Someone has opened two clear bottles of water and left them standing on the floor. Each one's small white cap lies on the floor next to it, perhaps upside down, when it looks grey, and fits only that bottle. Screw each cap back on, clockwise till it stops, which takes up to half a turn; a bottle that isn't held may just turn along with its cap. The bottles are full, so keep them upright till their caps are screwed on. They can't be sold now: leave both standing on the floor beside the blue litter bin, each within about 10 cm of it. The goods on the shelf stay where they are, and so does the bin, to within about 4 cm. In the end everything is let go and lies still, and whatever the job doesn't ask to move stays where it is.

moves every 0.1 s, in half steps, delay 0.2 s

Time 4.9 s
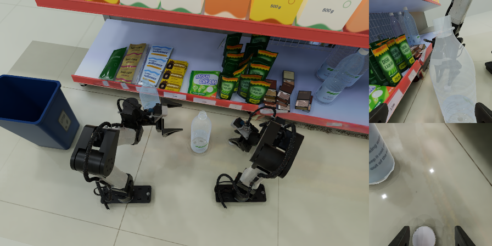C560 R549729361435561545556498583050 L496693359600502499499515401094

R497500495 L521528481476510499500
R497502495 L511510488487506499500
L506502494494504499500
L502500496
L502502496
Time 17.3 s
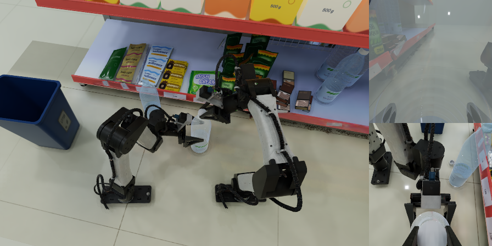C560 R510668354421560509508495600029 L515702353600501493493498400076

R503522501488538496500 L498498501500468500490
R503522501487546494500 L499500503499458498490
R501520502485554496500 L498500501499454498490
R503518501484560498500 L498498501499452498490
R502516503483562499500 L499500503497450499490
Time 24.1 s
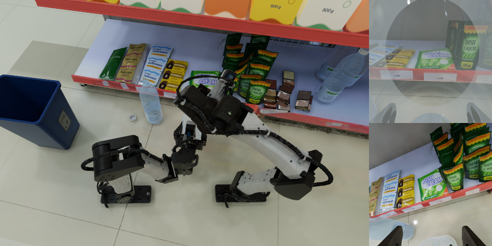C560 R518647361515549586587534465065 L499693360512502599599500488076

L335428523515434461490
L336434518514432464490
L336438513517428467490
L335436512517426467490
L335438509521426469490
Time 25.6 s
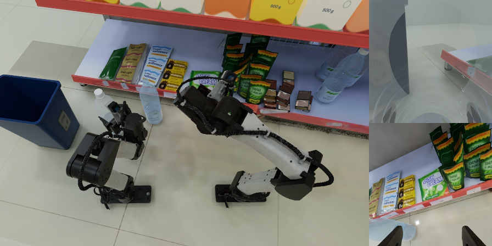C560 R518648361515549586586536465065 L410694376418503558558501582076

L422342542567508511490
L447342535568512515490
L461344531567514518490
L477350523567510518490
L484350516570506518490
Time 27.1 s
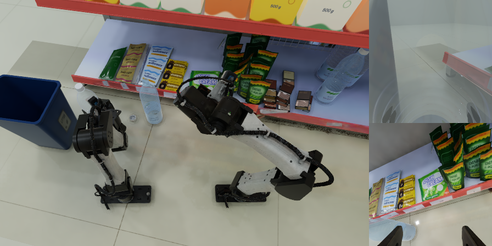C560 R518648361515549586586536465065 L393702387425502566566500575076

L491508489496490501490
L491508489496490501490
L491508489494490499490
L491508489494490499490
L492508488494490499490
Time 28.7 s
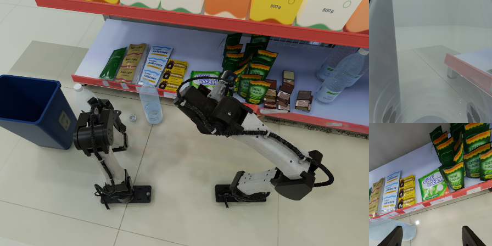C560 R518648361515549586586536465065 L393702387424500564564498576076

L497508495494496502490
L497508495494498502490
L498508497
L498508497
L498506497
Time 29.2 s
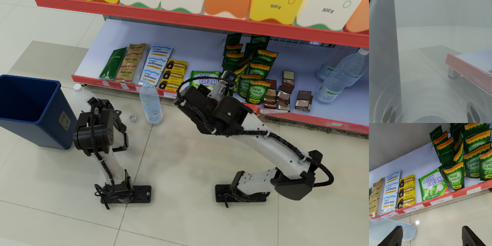C560 R518648361515549586586536465065 L392702387423500564564499577076

L498506497
L498508497
L498506497
L498506497
L498506497
L498506497
L498506497
L498504497
L498504497
L499504498
L499504498
L499504498
L499504498
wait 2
L499502498499500498518
L499502498499500498518
L500502500499500498516
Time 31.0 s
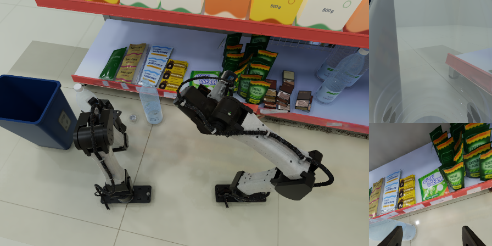C560 R518648361515549586586536465065 L392702386423500564564500577077

L503480512513502498500
L504476514517504496500
L504476514517504496500
L504476514517504496500
L504476514518504498500
L503476512516504499500
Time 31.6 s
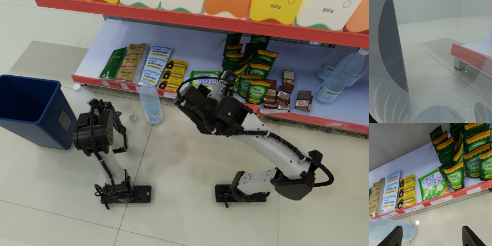C560 R518648361515549586586536465065 L392706385422506562562507578093

L503474512516504499500
L507474510514504500500
L509476506512504499500
L518478498510504501500
L524474493510504501500
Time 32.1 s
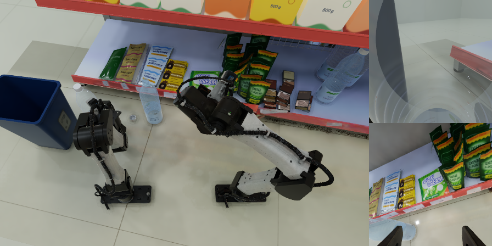C560 R518648361515549586586536465065 L391705385421505562562504578093

L532470483508504502500
L541468475508504502500
R496514501496498493484 L550472467504504502500
R492528498493496486484 L552476463
R482568495486492464491 L570464461503504498460
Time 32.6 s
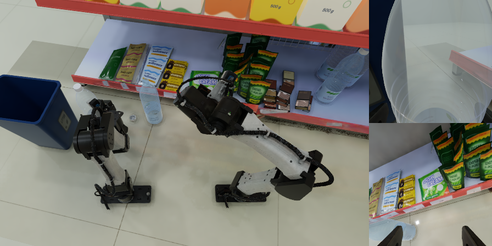C560 R518648361515549586587536465058 L395701382421502561561501579093

R471602493479486447500 L583454459507504496460
R461632488474480428500 L594428490519508485474
R460642486473476417500 L589416515526510478493
R461642485477474412500 L571404549528522469500
R462636487482472411500 L559396571531536467500
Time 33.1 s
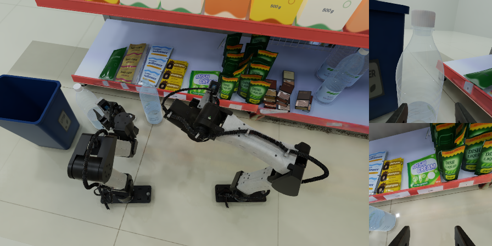C560 R513669358523556580595504470049 L412686380424497565565485574048

R455634489487472415500 L540418574521550469500
R445632493492470419500 L532442580513562472500
R422628502496472436500 L523466578503570476500
R406622510498474451500 L528470578501576476500
R383606523502480474500 L536466572497580473500
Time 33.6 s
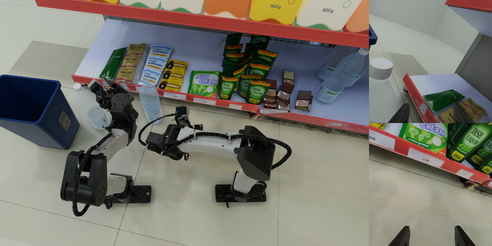C560 R504699354539552576585448491049 L414666392437495577571457555048

R362592532504484495500 L542456566496580469500
R343572542504490517500 L547448555496580464500
R340566544501494526500 L549446544493580461500
R336558547493498536500 L547448531490580456500
R337558548486502540500 L547454524486580454500
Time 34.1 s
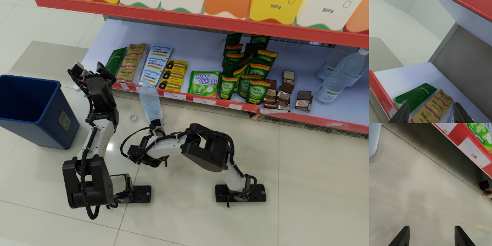C560 R480719359536552578583444499049 L411656403467503594576442529048

R339550554481502547500 L548466514481578450500
R346546564477504549500 L547478505477578448500
R362542578476504547500 L547482491475578445500
R369540585476502547500 L544478480474576443500
R398542582479500540500 L547480473478570445500
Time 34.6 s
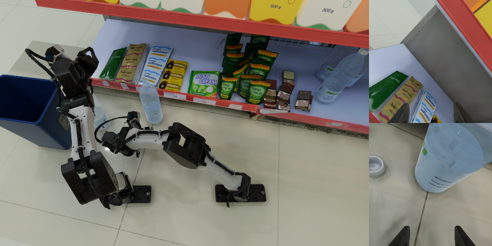C560 R448725370518567572597474501049 L409643405502512599563422508048

R422542574481498532500 L548482471481564450500
R449542553484496523500 L549492472485554460500
R462538540488494515500 L545494477489544469500
R476534521493494507500 L541496482494534480500
R477528513496496505500 L534496487497526488500
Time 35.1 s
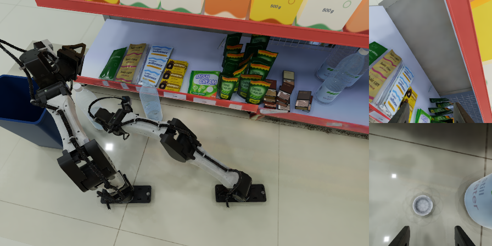C560 R435727384504577564600495500049 L409639402532517593540409503048

R482526509 L528496491498520494500
R485524510 L524494493501516497500
R487526509 L521494496501514497500
R488524511 L519496497502514499500
R493524507 L517496496502512499500
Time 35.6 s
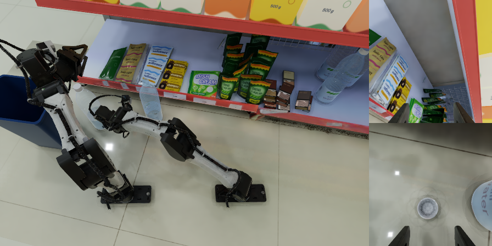C560 R433728384501578563600498501049 L411639401538517591536407503048

R497514507 L513498498503508501500
R497502507 L509498499
R497496507 L504498499
R498496504
hold
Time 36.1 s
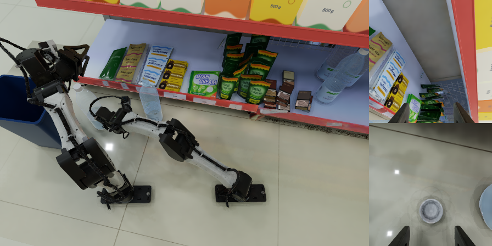C560 R432731385501578563600497502049 L413638400542516589534406501048

hold
hold
R499500506 L514500500495502496500
R499502510 L528500498491502489500
R499512520 L567500492474506476500
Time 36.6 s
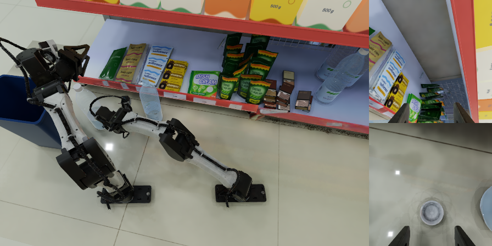C560 R432731385501578563600498502049 L413638400542516589535406500048

R503528527500498500500 L604498486458508463500
R504536528 L633494472443510454500
R504538524 L645498458433508451500
R504536514 L644508442423504453500
R502534506 L643516429416502457500
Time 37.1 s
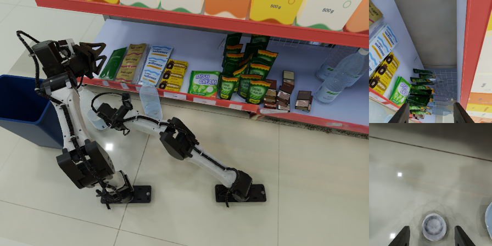C560 R432732391499577564600500502049 L434637400557525578519403517048

R500520500 L636518419415500466500
R499512498 L631522412412498472500
R499508498 L624530408412498479500
R501510497 L615536406410498488500
R501508497 L593544419417496495500
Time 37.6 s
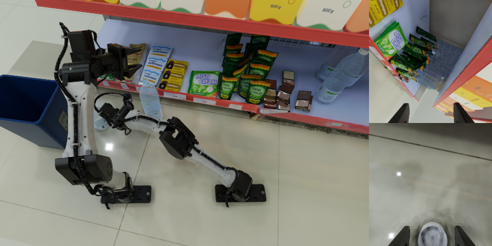C560 R432736392499577564600499502049 L466636386572542556506417555048

R502508499 L573548432423494501500
R502508499499500498460 L542546448440490504500
R502508499499500498460 L523538463454490507500
R502508499499500498472 L506528477468488507500
R502506499499500498473 L497520488477490506500
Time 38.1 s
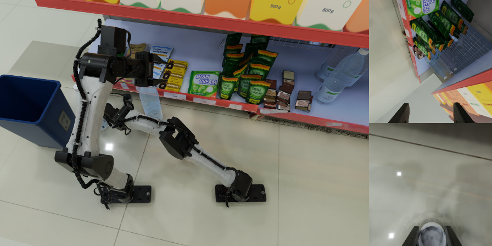C560 R432736392499577564600499503029 L484639374576556534508440580048

R501500497499500498473 L493520493483490504500
R502494496 L494518494486492504500
R503474493 L494516494489492505500
R505452489 L494516494489492505500
R505416475504500495490 L495514496491494504500
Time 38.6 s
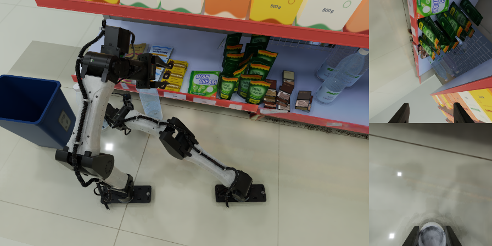C560 R431736392499577564600499503029 L484640373574558533507445583048

R509390460507498493490 L497512495492496503500
R522392447515496490490 L498508497
R526382435523494492490 L501504497
R532368433531494499490
R522356447538494513490
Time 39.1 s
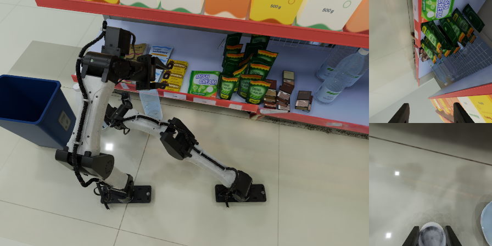C560 R435731386504577563599491505029 L483641373572561533505448585048

R531364460540498521490
R542378465540500524490
R554384469538502532490
R559384470535504539490
R567372477532508555490
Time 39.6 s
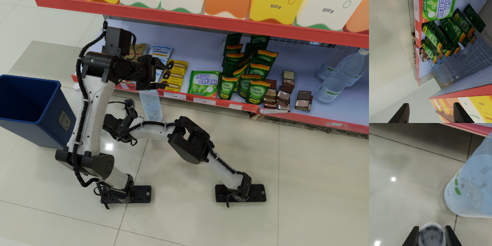C560 R445719375500568573599492508029 L483642373572561532505449586048

R569362488529510569490
R576354502526514586490
R579350514523516600490
R585352530518514610490
R585354534516510614490
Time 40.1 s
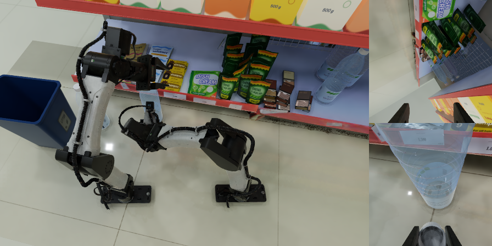C560 R463704371484556581598522504029 L483642373572561532505449586048

R583348534518500613490
R578342530522492613490
R573330523531480604490
R568320515541470598490
R540308492552454581490
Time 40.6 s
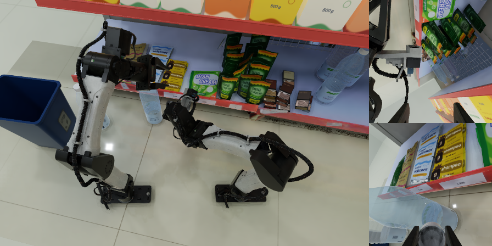C560 R486684381465534587569573499029 L483642373572561532505449586048

R516300470559442567490
R483310446559436549490
R468326430559436538490
R466358427549446527490
R473378431542458523490
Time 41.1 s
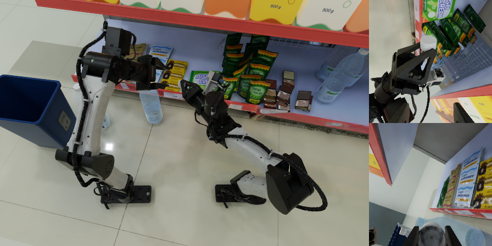C560 R493660383441498580537588530029 L483642373572561532505449586048

R487398444532472519490
R496410455527482516490
R504418463524488515490
R507420467522492514490
R508422468522494514490
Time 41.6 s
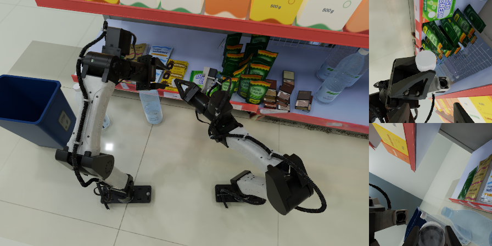C560 R489654379429489570528587541029 L483642373572561532505449586048

R509422470522494514490
R508432473519496514490
R507452481514496510490
R502482492505498504490
hold
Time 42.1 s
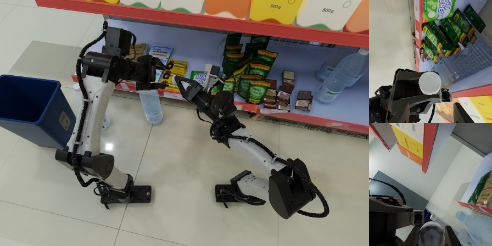C560 R490644375429478566521584551029 L483642373572561532505449586048

R499508503
R499508503
R499510503
R499510503
R499508503
R499508503
R499508503
R499508503
R499508503
R499508503 L505504504
R499508503 L511506505
R499506503 L522514512
R501506502 L531516518
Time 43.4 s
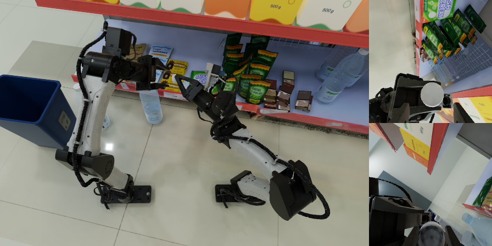C560 R490644375428477566520584551029 L484643372572562531506450586048

L532516522506498501500
L527512526508496502500
L518504527510496501500
L511504524509494499500
L504498521509494499500
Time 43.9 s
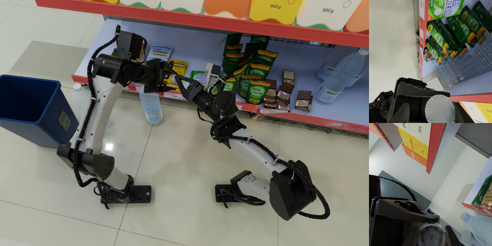C560 R490644375428478566521584550029 L490647373573563528508452587048

L502494518508496502500
L500486514510496501500
L499486513510496501500
L499486513510496501500
L501486512510496501500
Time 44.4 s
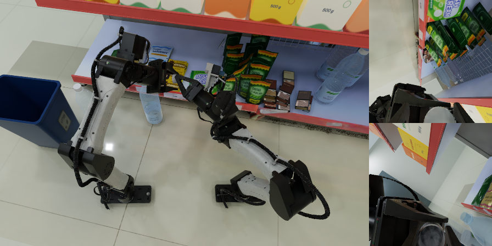C560 R490644375428478566521584550029 L491649374573562529507452588048

L499488510507498500460
L499488506506498501460
L500492500503500501472
L500492500503500501472
L500492500503500501472
